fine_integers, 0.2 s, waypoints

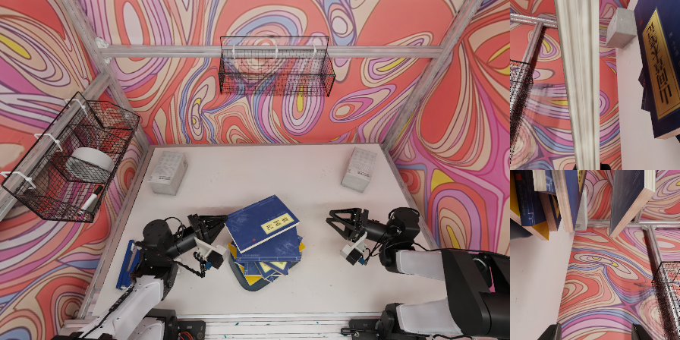R 283 -176 158, 40 92 -5, 1 5 100, 44. L 264 154 187, 55 -83 -7, -20 -4 -98, 10. Camera -51 66 798, 64 -1 -77, -1 -100 0
28334,-17568,15782,4182,20457,19480,4445,26364,15403,18701,-7986,19699,-19339,1002

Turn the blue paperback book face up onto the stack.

28342,-17564,15799,4231,20506,19453,4456,25590,14599,18504,-5576,19680,-19290,22
